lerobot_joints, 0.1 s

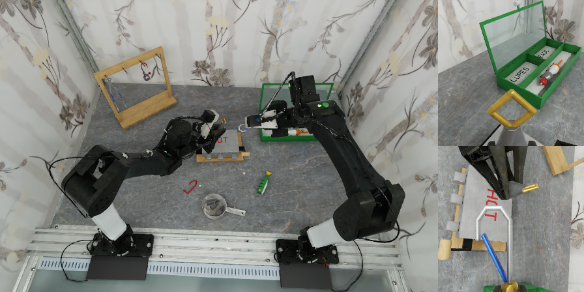R joints 15 86 83 -52 -30 -85, 341 -127 259, 35 61 -71, 83 14 54, 11. L joints -36 96 45 41 13 3, 370 -5 178, 64 -74 -21, -76 -65 -1, 22. Camera -149 -6 903, 53 0 -85, 3 -100 1
{"right_j1.pos": 14.9, "right_j2.pos": 85.5, "right_j3.pos": 83.5, "right_j4.pos": -52.1, "right_j5.pos": -30.1, "right_j6.pos": -84.9, "right_grip.pos": 12, "left_j1.pos": -35.9, "left_j2.pos": 96.4, "left_j3.pos": 45.2, "left_j4.pos": 40.5, "left_j5.pos": 13.2, "left_j6.pos": 2.5, "left_grip.pos": 24}

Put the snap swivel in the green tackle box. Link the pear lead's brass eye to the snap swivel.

{"right_j1.pos": 16.6, "right_j2.pos": 86.6, "right_j3.pos": 84.1, "right_j4.pos": -41.3, "right_j5.pos": -31.3, "right_j6.pos": -84.1, "right_grip.pos": 0, "left_j1.pos": -37.2, "left_j2.pos": 96.5, "left_j3.pos": 47.4, "left_j4.pos": 40.8, "left_j5.pos": 24.2, "left_j6.pos": 4.2, "left_grip.pos": 0}
